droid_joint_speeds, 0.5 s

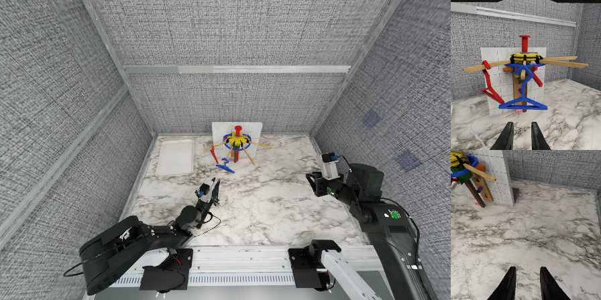R joints -2 43 55 -48 -13 -9, 247 -272 276, 79 20 -58, 24 -97 0, 27. L joints -50 76 6 77 -24 3, 261 105 203, 90 -42 13, -42 -91 0, 20. Camera -57 67 796, 64 0 -77, 0 -100 0

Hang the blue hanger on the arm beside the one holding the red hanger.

done
